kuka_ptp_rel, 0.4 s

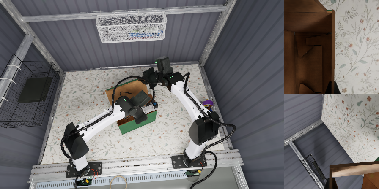R joints 20 101 97 -36 -36 90, 418 -50 280, 39 76 -52, -61 -21 -76, 2. L joints -55 107 98 -61 6 15, 238 -56 152, 11 -32 -94, -94 -33 0, 2. Camera -87 -37 962, 51 -2 -86, -7 -100 -1

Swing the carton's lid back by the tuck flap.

R: PTP_REL {A1 0.06, A2 -0.02, A3 0.01, A4 -0.06, A5 0.08, A6 -0.02}
R: GRIP(0.0)
L: GRIP(0.0)
